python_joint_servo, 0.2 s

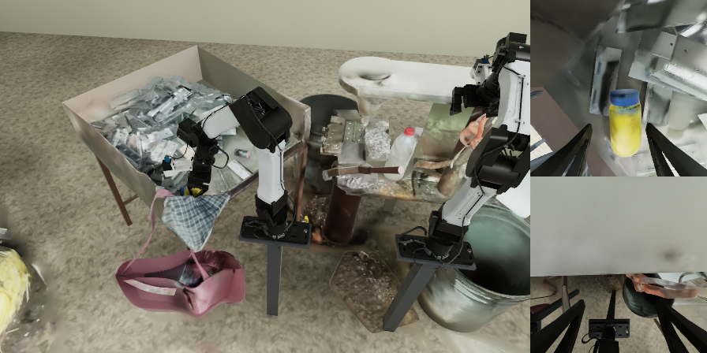R joints -12 77 97 -85 -5 -12, 269 -276 303, 44 -1 -90, 1 -100 1, 95. L joints 59 91 50 -39 -18 -42, 103 505 38, -19 29 -94, 97 23 -12, 73. Camera -635 168 909, 68 10 -72, 15 -99 0
right.servo_j([-0.216, 1.338, 1.687, -1.479, -0.085, -0.212])
right.gripper.move(0.095)
left.servo_j([1.033, 1.594, 0.871, -0.686, -0.306, -0.724])
left.gripper.move(0.073)

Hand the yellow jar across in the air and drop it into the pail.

left.servo_j([1.042, 1.645, 0.907, -0.680, -0.303, -0.725])
left.gripper.move(0.072)
